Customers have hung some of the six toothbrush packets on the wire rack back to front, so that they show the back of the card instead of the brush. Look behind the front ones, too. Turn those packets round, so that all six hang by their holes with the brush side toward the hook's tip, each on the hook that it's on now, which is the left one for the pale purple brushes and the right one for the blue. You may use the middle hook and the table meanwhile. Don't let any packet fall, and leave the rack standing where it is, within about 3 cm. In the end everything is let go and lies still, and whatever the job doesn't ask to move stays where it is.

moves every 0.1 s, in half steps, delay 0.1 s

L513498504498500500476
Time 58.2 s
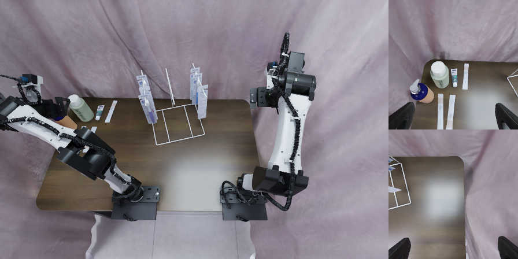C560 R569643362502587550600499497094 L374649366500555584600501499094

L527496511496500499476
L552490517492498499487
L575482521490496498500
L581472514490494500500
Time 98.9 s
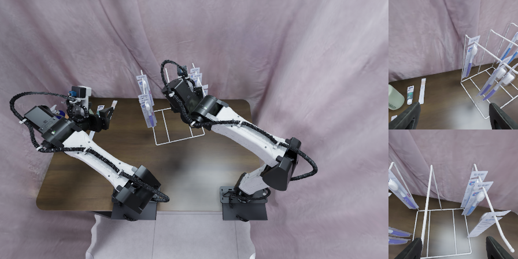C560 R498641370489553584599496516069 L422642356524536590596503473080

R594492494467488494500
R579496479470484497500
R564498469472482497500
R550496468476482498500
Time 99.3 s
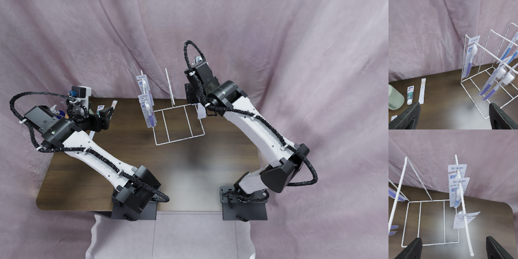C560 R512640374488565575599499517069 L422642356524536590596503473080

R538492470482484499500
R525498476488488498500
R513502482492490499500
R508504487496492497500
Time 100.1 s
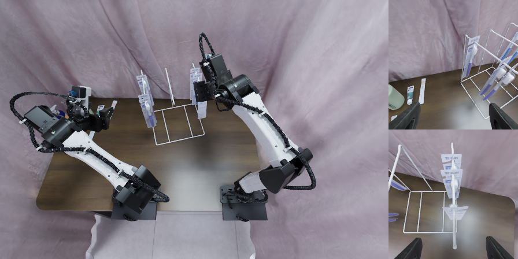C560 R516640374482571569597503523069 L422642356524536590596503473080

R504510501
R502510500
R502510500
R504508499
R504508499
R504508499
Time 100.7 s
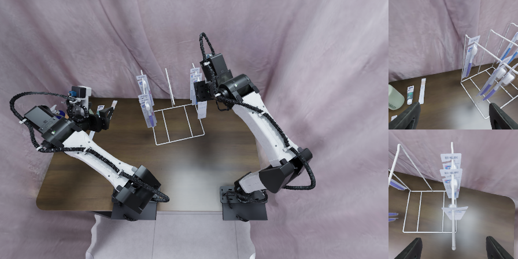C560 R516641374482571568597502523069 L422642356524536590596503473080

R504508499
R504508499
R502506498
R502504498
hold
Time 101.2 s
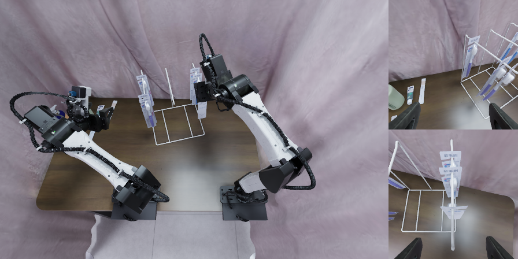C560 R516642374483572568597501523069 L422642356524536590596503473080

hold
R497512516500500498495
R492522531500502498495
R493522529500502498494
R488524532498500500495
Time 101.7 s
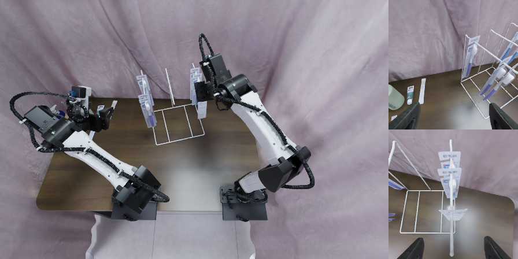C560 R516644377484572567597501523063 L422642356524536590596503473080

R489518530
R490514531
R489514527
R491508519
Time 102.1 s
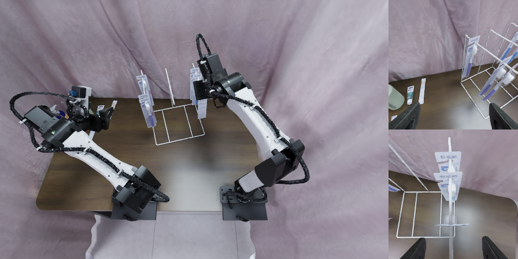C560 R515647380484573567597501522060 L422642356524536590596503473080

R491508515
R491510515
R493512517
R493514519
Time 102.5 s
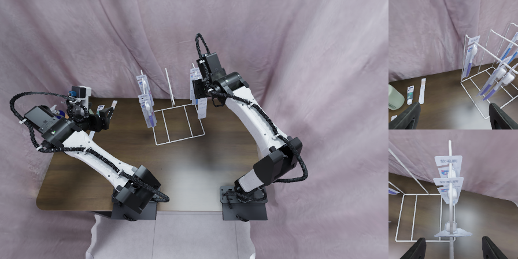C560 R514648383484572567597501523060 L422642356524536590596503473080

R493514517
R494510513
R495506507
R497502504
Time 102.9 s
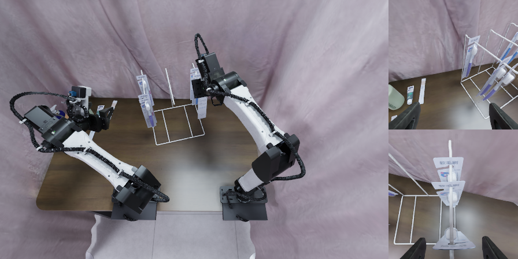C560 R514650385484572567597501523060 L422642356524536590596503473080

R497502504
R498502502
R498504502
R498504502
R498504502
R498504502
R498504502
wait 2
R500502502500500500495
R500502500500500500495
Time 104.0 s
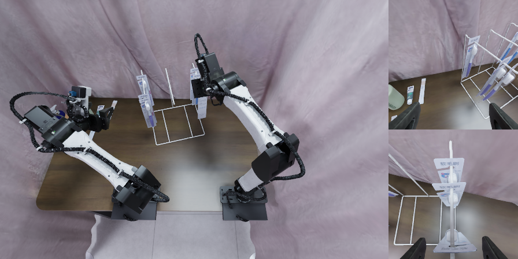C560 R513650385484572567597501523058 L422642356524536590596503473080

R500500500500500500494
R500498500500500500494
R500498500500500500494
R500498500500500500494
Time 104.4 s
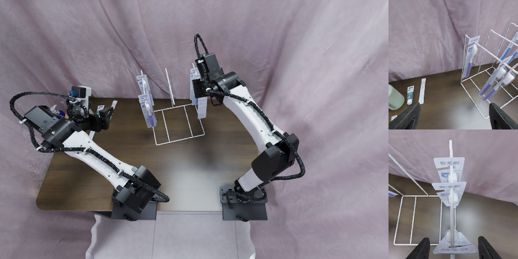C560 R513650385484572567597501523050 L422642356524536590596503473080

R500498500502500500494
R500498500502500500494
R500498500500500500494
R500496498500500500494
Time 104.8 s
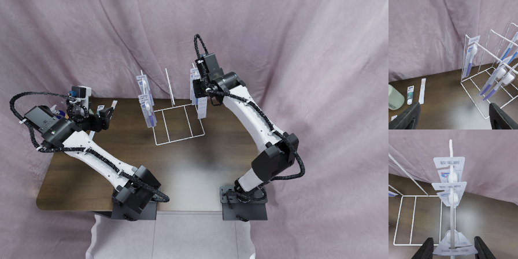C560 R513651385484572567597501523042 L422642356524536590596503473080

R500494498502500500494
R500494498502500500494
R500494498500500500495
R500494498500500500495
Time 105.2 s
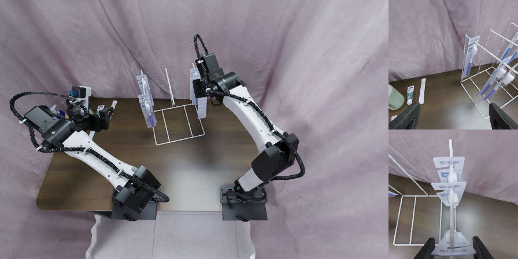C560 R513651385484572567597501523040 L422642356524536590596503473080

R497488504506500501507
R496482511509500504500
R496482511508498503500
R497484508508500503500
R499488504
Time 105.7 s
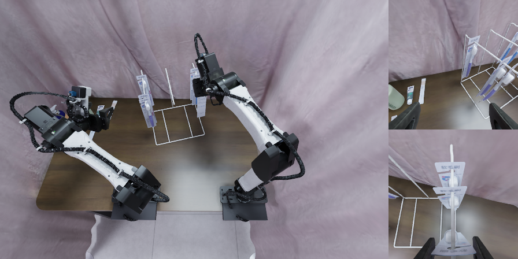C560 R513650386483571569597501523040 L422642356524536590596503473080

R499490504
R500492502
R500492500
R500492500
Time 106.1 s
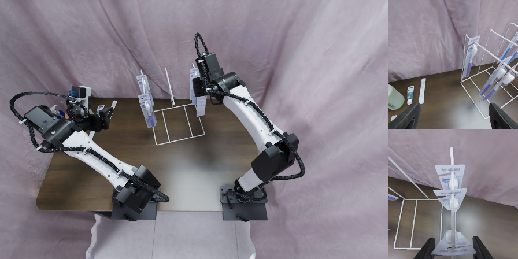C560 R513650387483570569597501523040 L422642356524536590596503473080

R500492500
R500492500
R500492500
R500492500
R500494500
R500494500
R500494500
R500494498
R500494498
R500494498
R500494498
R500494498
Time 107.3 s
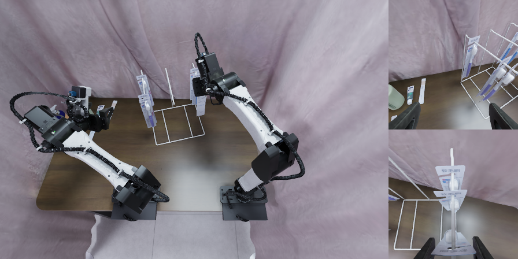C560 R513649387483570570597501523040 L422642356524536590596503473080

R500494498
R500494498
R500494498
R500494498
R502494498
R502494498
R502494498
R500494498
R500494498
R502494498
R502494498
R502494498
R500494498
R502494498
R502494498
R502494498
R497494495500498500500 L514506498498502500495
R491496494 L529510497498504502495
R487494492502496498500 L556522494497508504494
R485492493 L571534488495510503495
R481492491502496498500 L573540489493510503500
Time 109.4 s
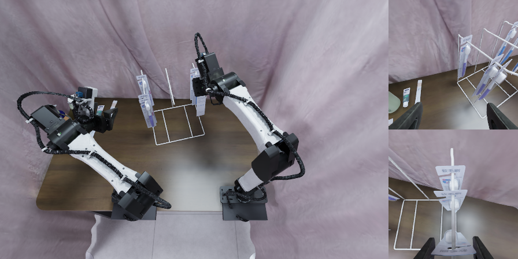C560 R512649387482570569597501523041 L429644356527537589595505469074

R479490492504496499500 L568542486495508503500
R481488493506496499500 L562546484495506503500
R479488492507496497500 L560550482495506503500
R485488495507498497500 L539536489
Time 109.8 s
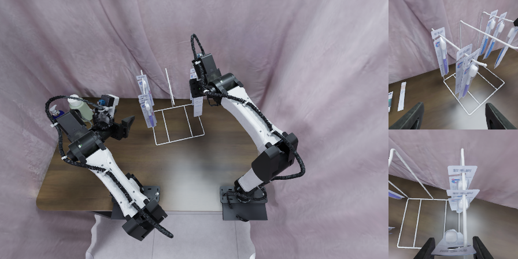C560 R509649385480569569596501527041 L443650352535538585591507459072

R483488493507496497500 L535538488500500500500
R478488488507496497500 L535542486502502500500
R472488487507494495500 L546550480504504501500
R474484473505490495500 L551548485509510497500
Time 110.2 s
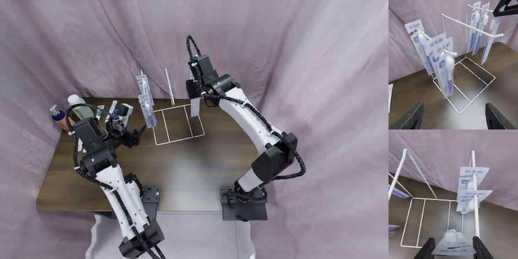C560 R504649383477568569595501531041 L455657347542538582587509451072

R482482462503488496500 L552546493516512493500
R494480466503492496500 L530534505512504492500
R504484454499478496500 L533516520517508487500
R512494443495464493500 L541500534524514482500
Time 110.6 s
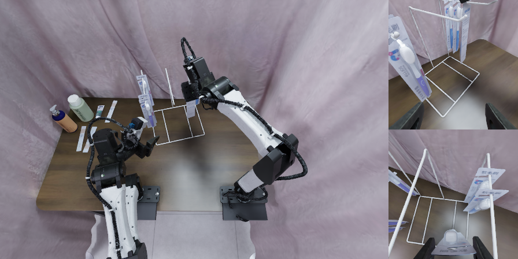C560 R501646380473566570594501535041 L464665344553534578581508442072

R514506431491452492500 L554496542527522476500
R513514425489444492500 L559484545529528475500
R512520423489440492500 L554466548531528475500
R506524418489436494500 L556462549531534475500
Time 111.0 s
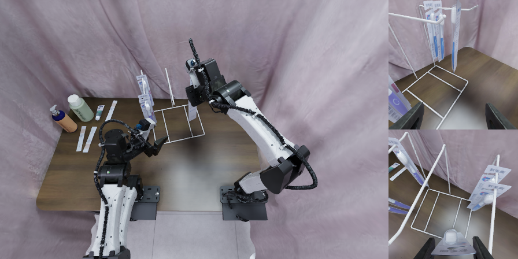C560 R504644372460566564585500553041 L474669348567523571572504431072

R501530413489434494500 L559466535530540477500
R500532411491434494500 L559468523532544477500
R498534408491432492500 L558472506534548480500
R500536409491432492500 L556476494534550482500
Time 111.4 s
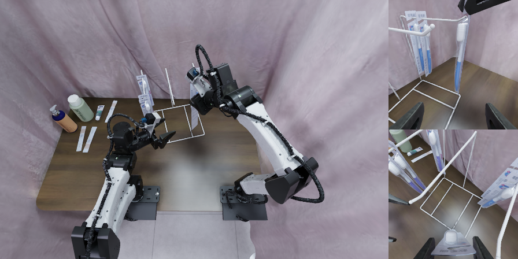C560 R507646361444567549565499576041 L484670355582510556556501417071

R500540407489432494500 L553484475533552484500
R500542407489434496500 L549490462533552486500
R499534423488450498500 L535486464530540489500
R499526427490456500500 L529486460528536493500
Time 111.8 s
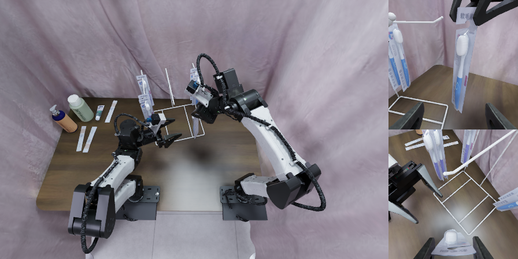C560 R508650354436569534545498590041 L491673354592503539538502408071

R500520433489460502500 L525488460523532494500
R504518434489462504500 L525504460515530495500
R505518440487466504500 L522512465509526495500
R503516446487474502500 L515506472509520497500
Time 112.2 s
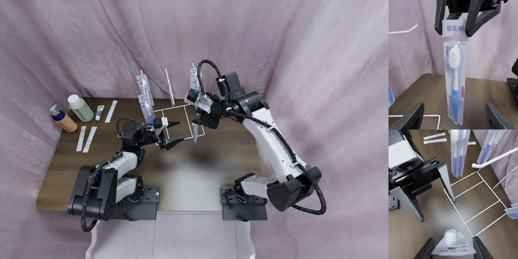C560 R508652348431568523529497596041 L495673350597497524524509403071

R501514449485478503500 L514500478507516497500
R502512454485480503500 L515500482502514498500
R502512454485482503500 L519506487498512500500
R504510454485482503500 L520506491496510501500
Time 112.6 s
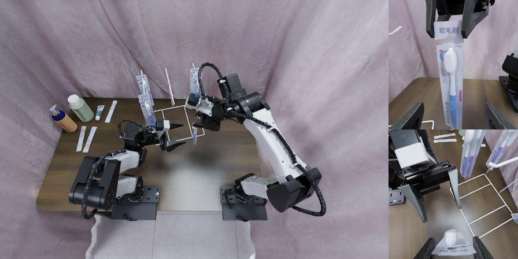C560 R509652345429568518521497598041 L498673347599496516516512402071

R504512454485482503500 L519504495496510499500
R503510458485486503500 L514502500496506499500
R503510462485490503500 L507500505
R502508466486492502500 L503492505
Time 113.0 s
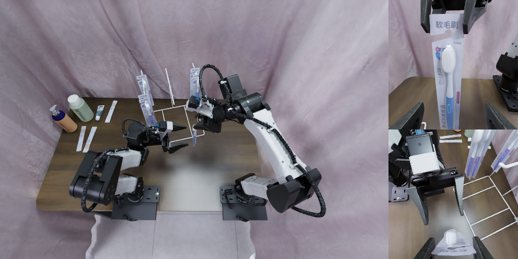C560 R509653343427567514516497599041 L500675345599497511511508401071

R503506470486494502500 L503492505
R503506470484494501500 L503492505
R501506470484494501500 L503492505
R501506472484494501500 L503492505
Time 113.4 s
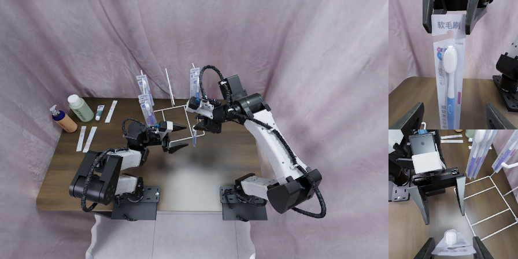C560 R509653343427567514515496599041 L500675345599497511511508401071

R501506472484494501500 L503492505
R501506472484494501500 L503492505
R501506472484494501500 L503494505
R501506472484494501500 L501496504
R501506472486494502500 L501496504
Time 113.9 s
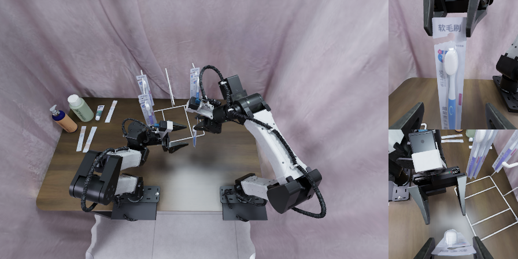C560 R509653342427567513515497599041 L500674345599496511511509401071

R502506476486496502500 L501496504
R503504482490496500500 L501496504
R502504486492498501500 L501496504
R502504488492498501500 L501496504
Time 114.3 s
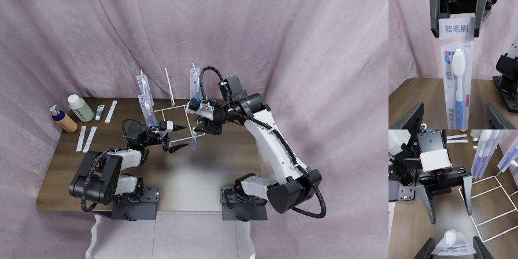C560 R509653341426567510513500599041 L500674345599496511511509401071

R502504490492500501500 L501496504
R502504490492500501500 L501498504
R504504491492500499500
R504504491492500499500
R504504491492500499500
